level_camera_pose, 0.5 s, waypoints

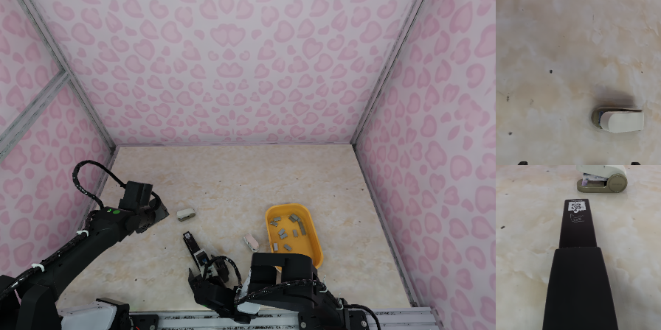R -154 874 294, -51 40 76, 84 4 55, 80. L -307 768 427, 1 84 54, 84 -31 45, 59. Camera 890, 0 77 64, 100 0 0
R461719323449540576584504555080 L423692357501584554584469545059

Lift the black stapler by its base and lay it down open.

R461721324445539574582507557072 L423692357502584555584469545058
